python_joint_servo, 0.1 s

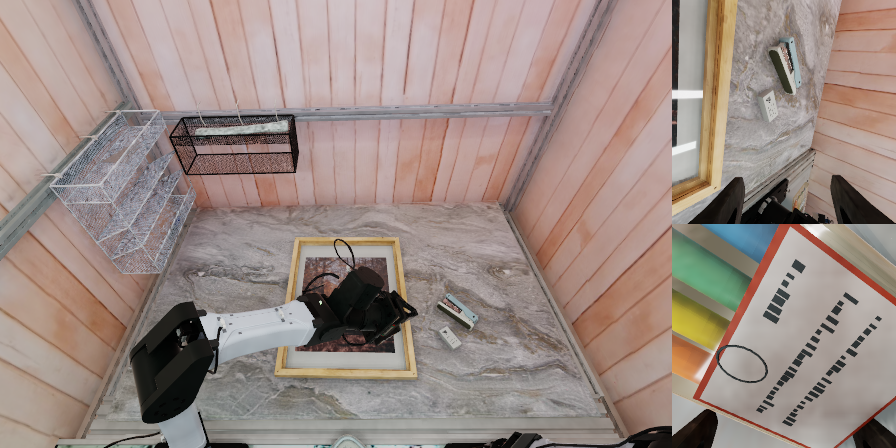R joints -144 105 66 -52 -4 -95, -243 -496 15, 6 -3 -100, -75 -66 -2, 88. L joints -56 101 68 -3 13 -80, 243 -134 139, 23 -78 -59, 18 -56 81, 58. Camera -123 -7 828, 70 3 -72, 1 -100 -3
right.servo_j([-2.516, 1.839, 1.150, -0.915, -0.068, -1.660])
right.gripper.move(0.088)
left.servo_j([-0.981, 1.765, 1.181, -0.059, 0.230, -1.404])
left.gripper.move(0.058)

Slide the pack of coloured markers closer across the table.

right.servo_j([-2.423, 1.739, 1.025, -0.874, -0.072, -1.613])
left.gripper.move(0.059)
